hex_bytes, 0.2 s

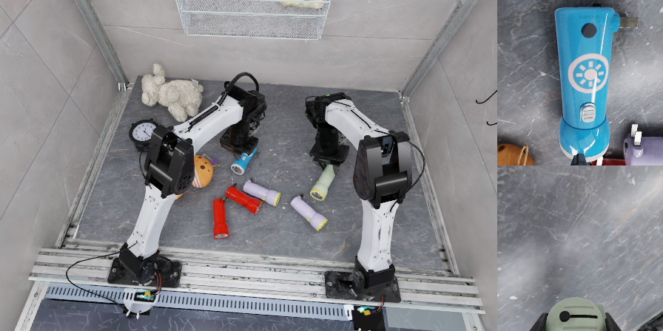R 266 774 430, 25 93 -27, 81 -35 -46, 37. L -28 769 475, -5 100 -8, 88 0 -47, 0. Camera 840, 0 87 50, 100 -1 0

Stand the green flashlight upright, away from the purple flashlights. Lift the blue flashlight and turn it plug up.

80F7E47C483687E7EDFFF800800800800800800FFF
